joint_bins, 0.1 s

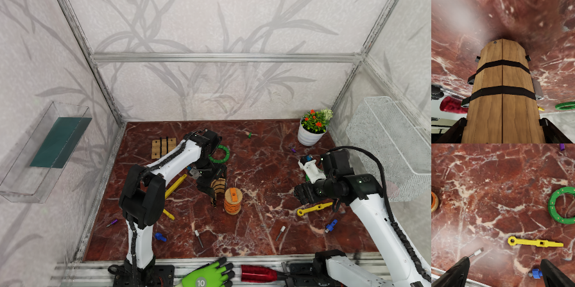R joints 6 60 59 -64 -5 -11, 231 -262 182, 41 14 -90, 34 -94 1, 77. L joints -30 113 93 -70 28 -90, 281 45 115, -24 -41 -88, 86 -51 1, 79. Camera -124 66 885, 63 -1 -78, -1 -100 1

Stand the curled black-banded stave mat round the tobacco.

128 128 128 128 128 128 211 126 128 127 129 128 126 106
